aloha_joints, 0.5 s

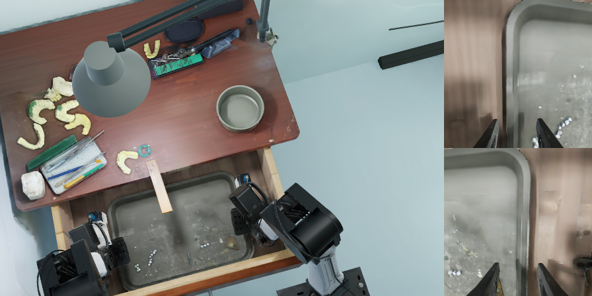R joints 25 113 26 17 0 28, 254 -108 -107, 32 15 -93, -2 -99 -17, 43. L joints 10 112 25 13 13 7, 258 238 -108, 30 -17 -94, -1 -98 17, 42. Camera 9 19 1354, 29 -8 -95, -27 -96 0
[0.171, 1.948, 0.429, 0.223, 0.221, 0.117, 0.45, 0.443, 1.968, 0.450, 0.304, 0.001, 0.486, 0.45]

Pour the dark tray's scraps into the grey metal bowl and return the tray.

[0.180, 2.094, 0.441, 0.359, 0.230, 0.133, 0.45, 0.435, 2.124, 0.483, 0.421, -0.005, 0.472, 0.45]
